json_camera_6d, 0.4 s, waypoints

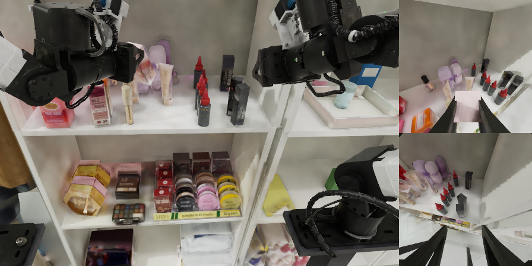R 145 -127 579, -28 -4 96, 95 -14 27, 60. L -140 -169 595, 39 -41 83, 92 28 -29, 29. Camera 420, 5 -79 -61
{"right": {"position": [0.145, -0.127, 0.579], "rotation": [-0.126, -0.989, -0.083, 0.951, -0.144, 0.274], "gripper": 0.060}, "left": {"position": [-0.140, -0.169, 0.595], "rotation": [0.112, -0.870, -0.480, 0.916, 0.278, -0.290], "gripper": 0.029}}

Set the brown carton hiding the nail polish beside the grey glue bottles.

{"right": {"position": [0.146, -0.126, 0.579], "rotation": [-0.126, -0.989, -0.082, 0.951, -0.144, 0.274], "gripper": 0.060}, "left": {"position": [-0.094, -0.133, 0.626], "rotation": [0.300, -0.914, -0.275, 0.804, 0.397, -0.442], "gripper": 0.024}}
